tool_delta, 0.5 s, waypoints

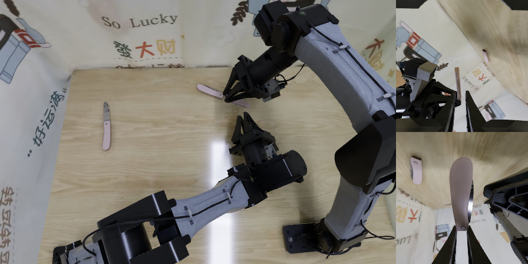R 77 541 265, -64 73 -25, 19 -16 -97, 18. L 121 585 221, -16 19 97, -66 71 -25, 20. Camera 705, 0 95 30, 100 0 0

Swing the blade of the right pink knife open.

R502500502499500500486 L497493511501499500487
